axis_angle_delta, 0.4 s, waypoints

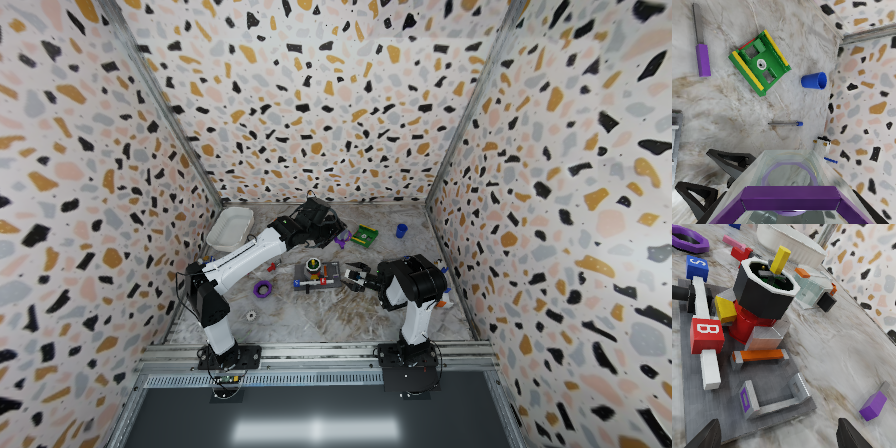R 291 -104 58, 47 85 -26, 84 -32 44, 70. L 345 -68 269, 49 -56 -67, 21 -67 71, 68. Camera -138 -48 898, 64 -2 -77, -1 -100 1

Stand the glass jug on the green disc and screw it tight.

right position: -0.6 0.4 0.5; rotation: 0.47 -0.63 0.62 2.2; gripper: 7.1
left position: -0.7 5.7 -4.7; rotation: 0.76 0.49 0.44 23.8; gripper: 2.7
